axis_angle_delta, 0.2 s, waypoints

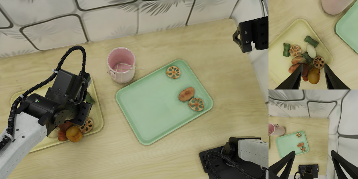R 282 -371 305, 48 -2 -88, -1 -100 2, 94. L 262 126 87, 22 -14 -96, -57 -82 -2, 53. Camera 57 -3 797, 30 -8 -95, -25 -97 0

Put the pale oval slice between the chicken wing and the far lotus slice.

right position: 0.0 0.0 0.0; gripper: 9.4
left position: 0.6 0.3 -0.7; rotation: 0.18 0.82 -0.54 4.7; gripper: 5.2
